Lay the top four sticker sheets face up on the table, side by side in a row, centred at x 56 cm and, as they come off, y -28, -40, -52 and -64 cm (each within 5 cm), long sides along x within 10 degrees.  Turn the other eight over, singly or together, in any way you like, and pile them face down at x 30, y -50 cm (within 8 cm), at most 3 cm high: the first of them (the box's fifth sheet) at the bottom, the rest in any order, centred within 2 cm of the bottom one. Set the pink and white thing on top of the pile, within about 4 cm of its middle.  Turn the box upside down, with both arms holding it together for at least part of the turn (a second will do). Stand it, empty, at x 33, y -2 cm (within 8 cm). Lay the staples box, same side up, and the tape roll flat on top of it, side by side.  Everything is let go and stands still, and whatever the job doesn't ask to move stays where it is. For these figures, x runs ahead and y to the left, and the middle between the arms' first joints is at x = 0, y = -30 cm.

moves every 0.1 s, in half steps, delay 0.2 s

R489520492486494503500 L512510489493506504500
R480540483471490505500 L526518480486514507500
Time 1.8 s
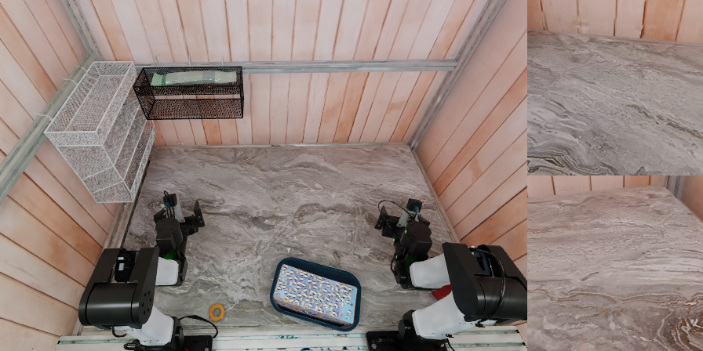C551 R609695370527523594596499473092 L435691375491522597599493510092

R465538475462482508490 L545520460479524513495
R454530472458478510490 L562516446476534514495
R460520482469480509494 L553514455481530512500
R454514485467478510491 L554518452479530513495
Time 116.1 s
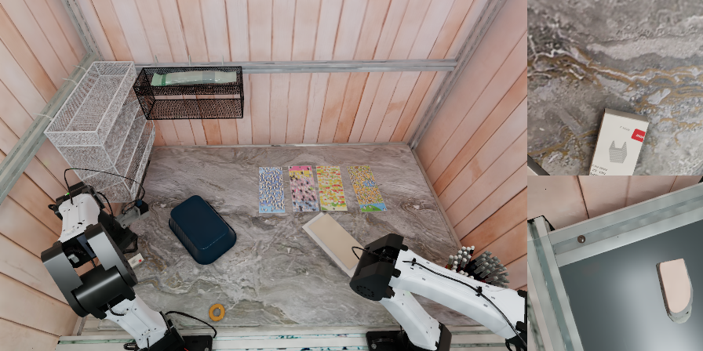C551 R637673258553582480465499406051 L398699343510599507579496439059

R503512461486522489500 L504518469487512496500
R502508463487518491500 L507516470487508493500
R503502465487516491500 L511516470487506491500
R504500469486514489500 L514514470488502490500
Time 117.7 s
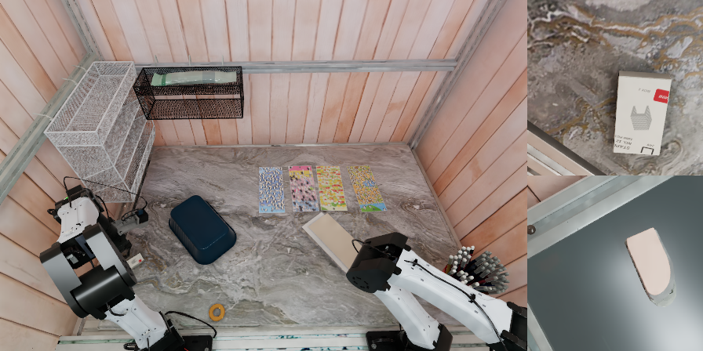C551 R634684253548583473450501414055 L394701339503600502569500428059

R504492489494502496500 L506504499
R503496496 L503504501
L501504502
L499504503
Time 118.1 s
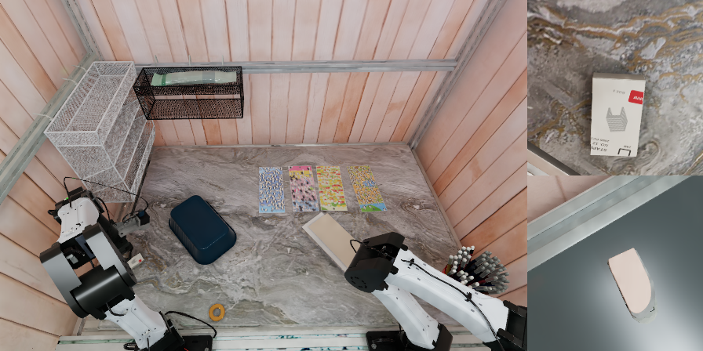C551 R634683250550580467447497415055 L395702338506600500569496428059

hold
hold
hold
hold
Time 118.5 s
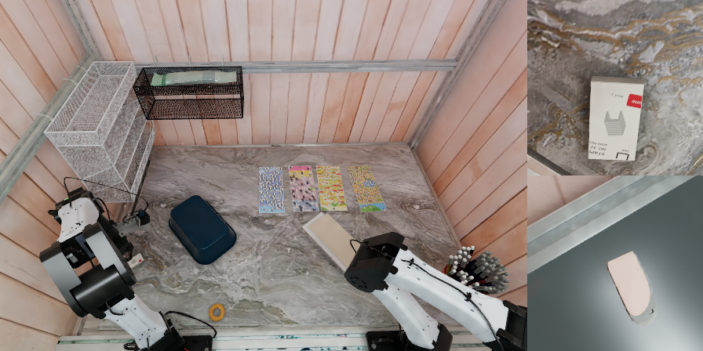C551 R635683250550580466447497415056 L396702338507600500570495428059

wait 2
R508504498499490503500 L491514509504506504500
R517508494498482505500 L486528516507510510500
R531522486496468511500 L488556515507516510500
R544532480498458514500 L491574513505520511500
R551542472498450514500 L494574510503516510495
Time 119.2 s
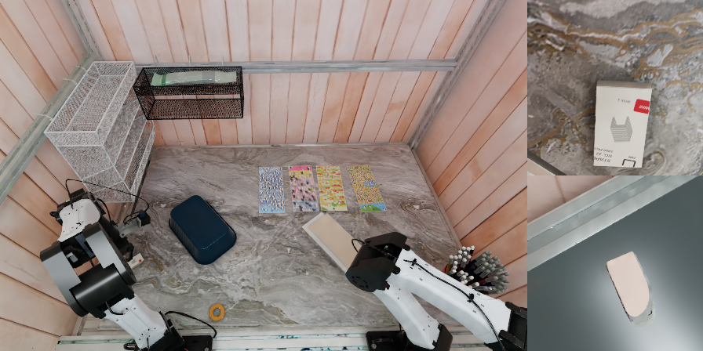C551 R635684249549581468450496414056 L395705338506600501569497427059

R554548468499446512500 L496564509502512508495
R552554465499448507500 L494548510502510508495
R551556463501448502500 L495538507501508506500
R542538472499458498500 L494526505501506506500
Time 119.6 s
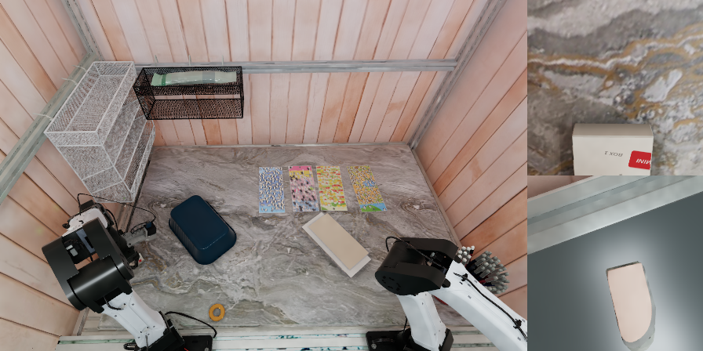C551 R640693245543588480467494406056 L396717337506600500566496425054

R537544477500468496500 L497514504500506504491
R533552481499476494500 L498506501498506505495
R525554483502482495500 L500502500497506504491
R516556492504490498500 L502502499497506504491
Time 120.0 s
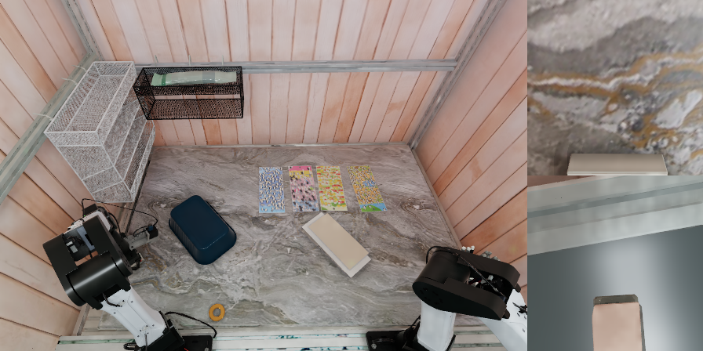C551 R645702240543590488483495402056 L396720338506600501566497425047

R517548494503494496500 L501502497497506504491
R513548500503496496500 L503502496496506502491
R507550505506496499500 L504502494495506503491
R505532509506496499495 L506490490494506501491
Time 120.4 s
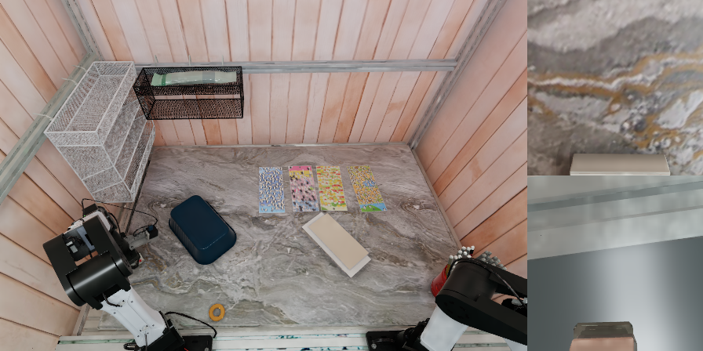C551 R646712238542590491486496401056 L396720338506600501566497424035

R503516510506496499495 L509478487493504499491
R505506509505496497491 L511452486492504497495
R503504510506496499491 L511426486492504497495
R500506513507496501491 L497408504500504504495
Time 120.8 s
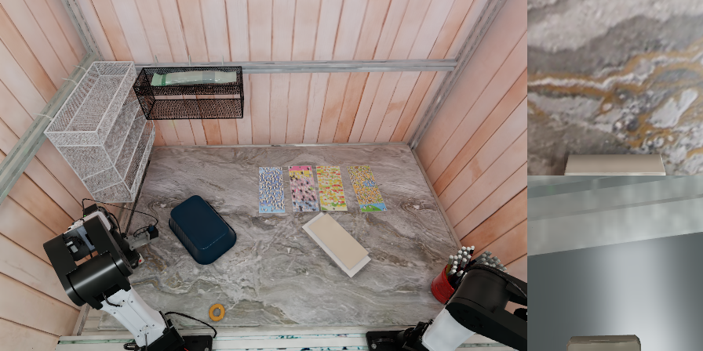C551 R646716238541591492486497401050 L396720337506600499565495424030

R497508517510496502491 L488402515507504510506
R487498527513496504491 L492428511506504508500
R479488533514496506491 L499456503
R472468539514496506491 L504474498
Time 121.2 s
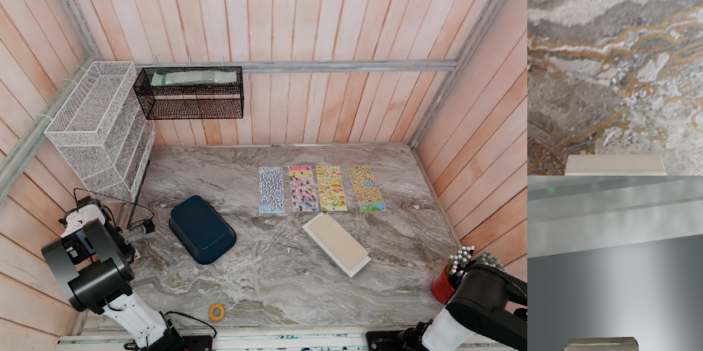C551 R646716238541591492486497401037 L395710338506600499564496424030

R474452538511496504491 L502478499
R478448531511496504491 L499478503
R485460523510494502495 L497478504
R492464515509496500495 L496480506504502504500
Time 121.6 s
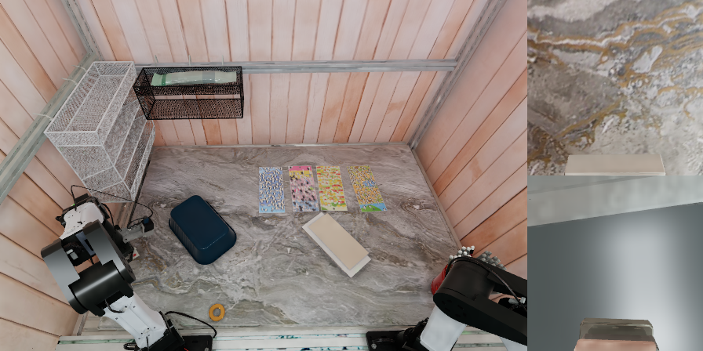C551 R642713242538592494486499401030 L396708337506600498564495423030

R497468513505496497495 L496484506
R504464507503496496506 L497492504
R506464504501496493500
R508466503501496493500
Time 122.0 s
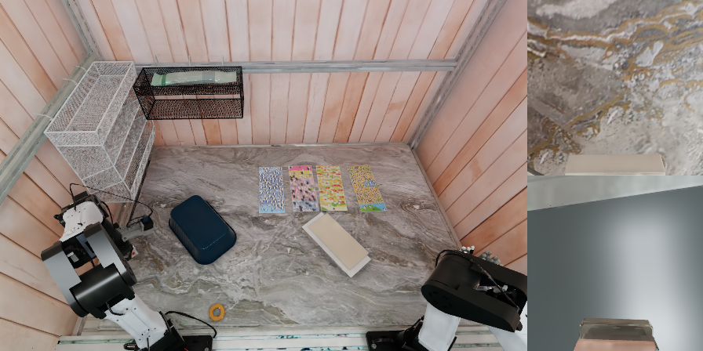C551 R640709243537593495486500401030 L396706337504600500563497423030

R506468504502496495500
R508466503501494493500
R509468500501494493500
R508474503502496495500
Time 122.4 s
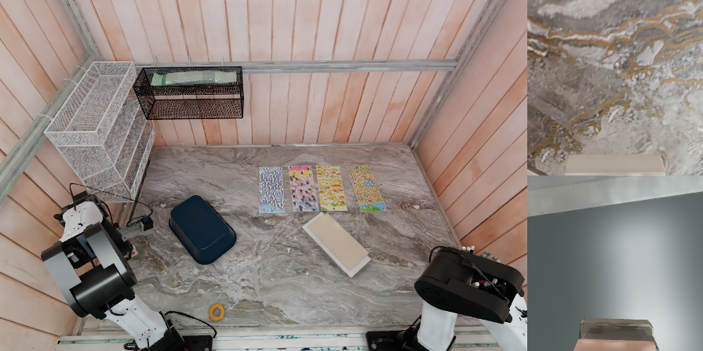C551 R640706243539592493486499401030 L396706337504600500563497423030

R508480503503496496500
R507482505503496496500
R509482504503496496500
R509482504503496496500
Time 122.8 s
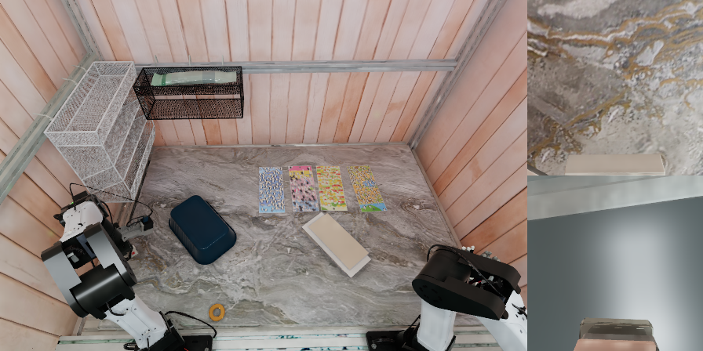C551 R640704242539592493486498401030 L396706337504600500563497423030

R508482503503496496500
R508484503502496495500
R504492504
R501498506
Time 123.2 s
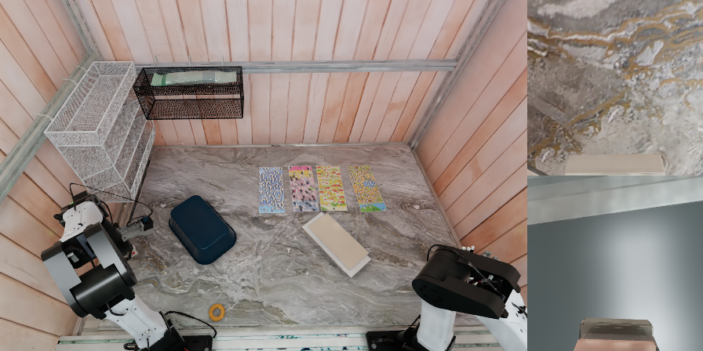C551 R641703242540591493487499401030 L396706337504600500563497423030

hold
hold
hold
hold
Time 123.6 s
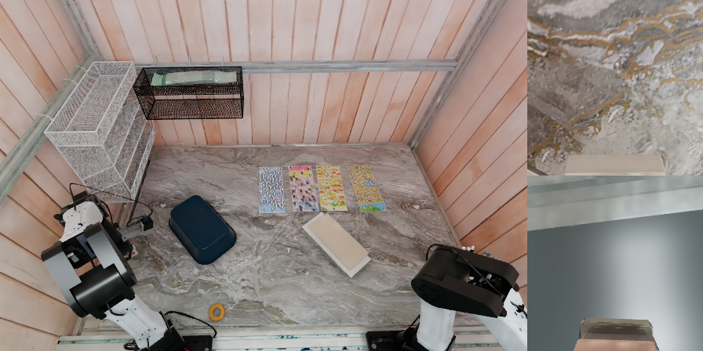C551 R642702243541591495488500401030 L396706337504600500563497423030

R500486504 L504484504
R501474511501502502500 L512466510500504500500
R509440522497500499500 L532438524500512500500
R515414530496498496500 L555416533497520499500
R514410536494498496500 L573430537497524499500
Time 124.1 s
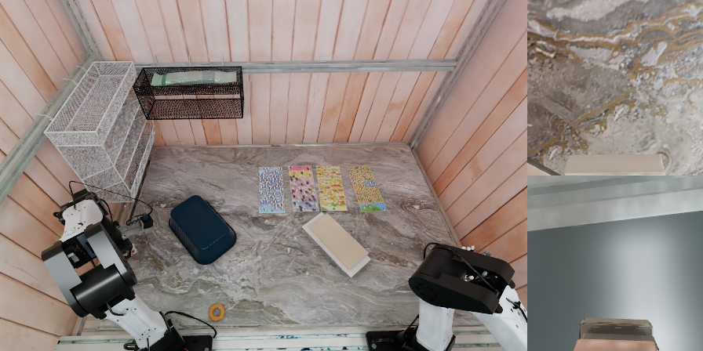C551 R642699244542591495489499401030 L396704339504600501562498422030

R502418535494500496500 L580454534495524498500
R495434534496502500500 L582480528491524496500
R490460525 L557490516491516496500
R490458525498502501500 L552498523492516497500
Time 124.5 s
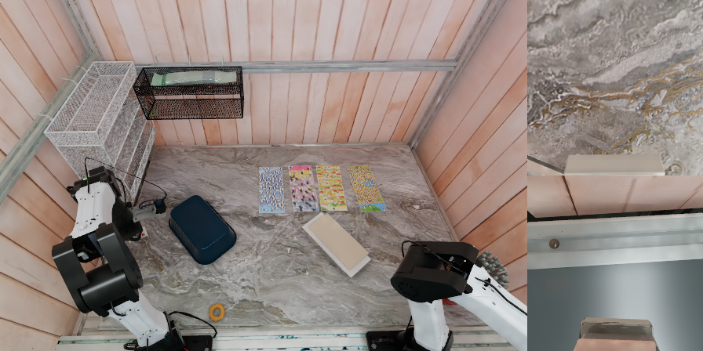C551 R646683249550586492494494400030 L406693349502600502548501412030

R489452528497502499500 L557508529492518497500
R490436534494500496500 L566512538492522497500
R493446526494502496500 L556510530493516499500
R490452530496500496500 L552508532495516498500
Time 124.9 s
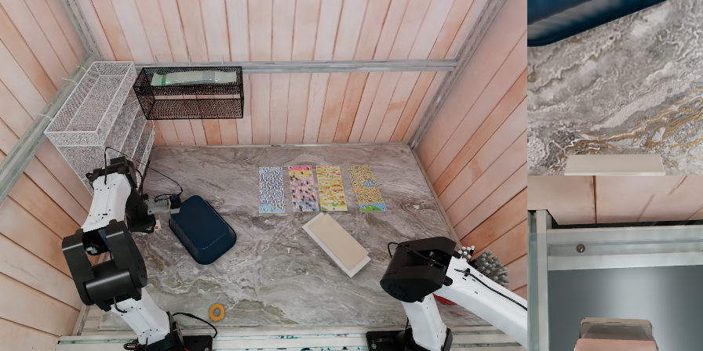C551 R646675254552585492497493400030 L416692354503600501537500407030

R489460535496500497500 L556508535493518499500
R489450546496496496500 L565510544493522499500
R492458533496498496500 L555512533493518499500
R491462536497496495500 L552516527493516499500
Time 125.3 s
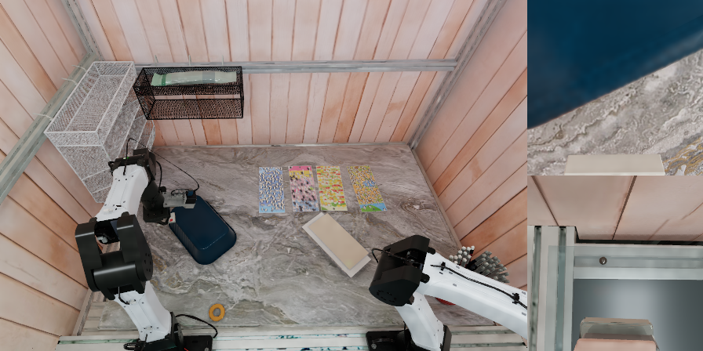C551 R645665261557582493502491400030 L426691361503600501525500403030

R491466545500492496500 L553516529493518499500
R492458560501486493500 L560518539493522499500
R495458565501482493500 L555534533494520501500
R496466567502480495500 L539548519491516500500
